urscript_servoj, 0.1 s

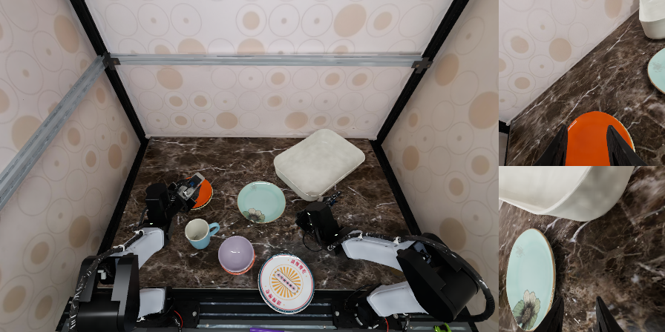R joints 35 82 27 12 11 64, 309 -139 48, 70 24 -67, -32 -73 -60, 32. L joints 2 74 27 30 24 38, 377 245 160, 88 -39 -28, -48 -74 -48, 37. Camera -125 52 874, 63 0 -77, 1 -100 0
servoj([0.6092, 1.4370, 0.4779, 0.2052, 0.1888, 1.1103]) # right
rq_move(166) # right
servoj([0.0343, 1.2998, 0.4687, 0.5203, 0.4234, 0.6561]) # left
rq_move(153) # left

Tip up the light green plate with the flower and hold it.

servoj([0.7163, 1.4381, 0.5163, 0.2062, 0.2122, 1.4308]) # right
rq_move(167) # right
servoj([0.0121, 1.3475, 0.5680, 0.3700, 0.5711, 0.9016]) # left
rq_move(155) # left
